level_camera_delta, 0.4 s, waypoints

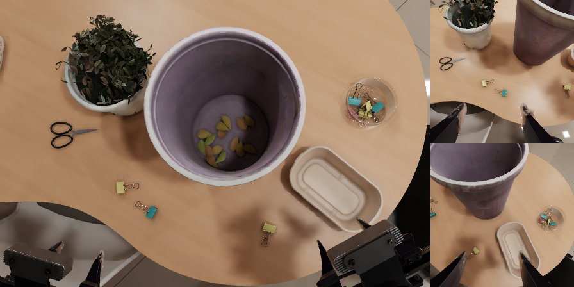R 130 561 -54, -35 67 66, 88 0 47, 59. L -251 579 -84, 19 70 69, 97 -1 -26, 60. Camera 857, -8 99 14, 100 8 0

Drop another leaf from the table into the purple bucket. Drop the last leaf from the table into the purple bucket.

R508504487497501499501 L489510489496496501501
